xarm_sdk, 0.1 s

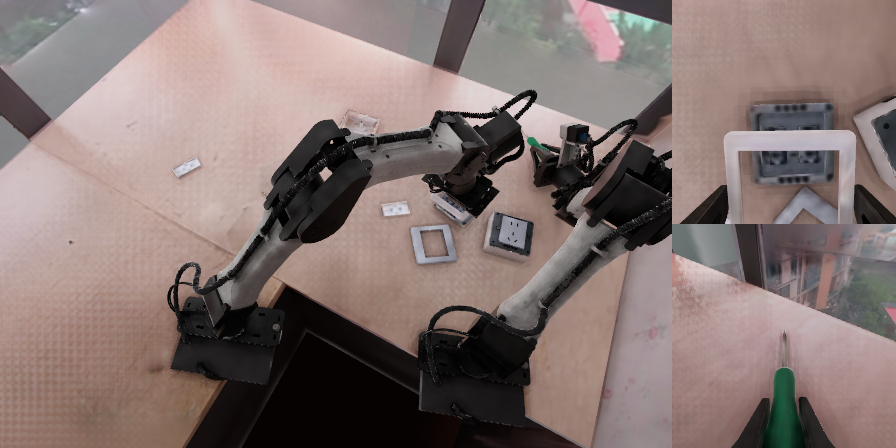R 496 -391 34, 90 35 -24, 37 -93 0, 21. L 318 -190 71, 25 -26 -93, -60 -80 6, 86. Camera -114 6 733, 44 7 -90, 15 -99 0
right.set_servo_cartesian([496.1, -390.6, 34.4, 179.5, -75.9, 21.9])
right.set_gripper_position(190)
left.set_servo_cartesian([318.2, -190.1, 71.2, 176.1, -21.1, -35.5])
left.set_gripper_position(779)

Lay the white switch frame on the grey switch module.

right.set_servo_cartesian([492.1, -389.8, 29.4, 182.5, -77.0, 19.4])
right.set_gripper_position(0)
left.set_servo_cartesian([316.6, -191.6, 72.9, 179.5, -21.2, -38.2])
left.set_gripper_position(630)
